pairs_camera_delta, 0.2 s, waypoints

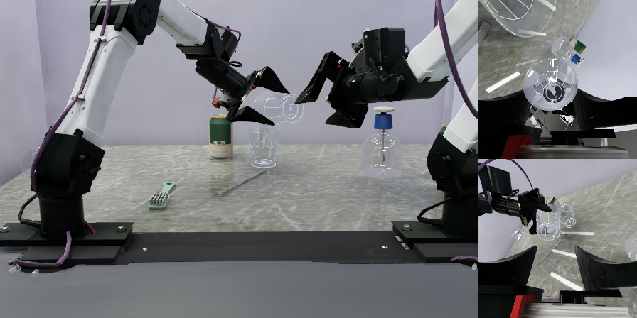R 163 -108 1025, -47 -5 88, 78 44 45, 86. L 85 -115 1106, 79 55 25, 49 -83 27, 77. Camera 303, 0 -97 -23

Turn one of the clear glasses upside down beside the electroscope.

R: position x=-8 y=+2 z=-1 rotation rx=+0.7 ry=-2.0 rz=+1.2 | L: position x=+14 y=-3 z=-4 rotation rx=-2.6 ry=+1.0 rz=-2.4 grip=-16
